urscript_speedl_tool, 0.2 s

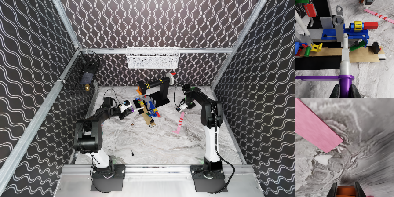R 345 871 604, 22 97 12, -44 -2 90, 23. L -132 777 501, 77 52 37, 42 4 -91, 16. Camera 900, 0 78 63, 100 0 0

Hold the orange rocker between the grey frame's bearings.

speedl(in_tool([0.023, 0.069, -0.060, -0.39, 0.02, 0.55]), a=5) # right
rq_move(255) # right
speedl(in_tool([0.044, -0.022, 0.041, 0.02, 0.00, -0.01]), a=5) # left
rq_move(255) # left
